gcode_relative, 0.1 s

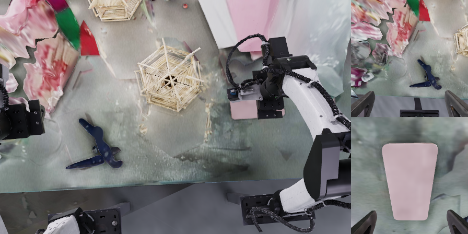R 314 -266 64, -1 0 -100, 100 -3 -1, 94. L 270 328 312, 44 2 -90, 0 -100 -2, 94. Camera 97 9 948, 21 -2 -98, -9 -100 0

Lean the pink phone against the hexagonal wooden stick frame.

T1 G91 G1 X-0.5 Y0.1 Z-9.0
